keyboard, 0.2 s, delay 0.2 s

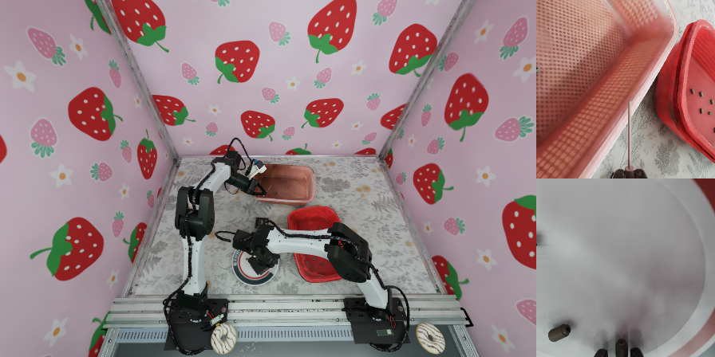R -15 856 265, 0 100 -1, 79 1 61, 13. L -22 758 542, 81 59 -7, 41 -63 -66, 4. Camera 878, 0 77 63, 100 0 0

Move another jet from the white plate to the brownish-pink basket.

R> r17 q1 x11 L> x4
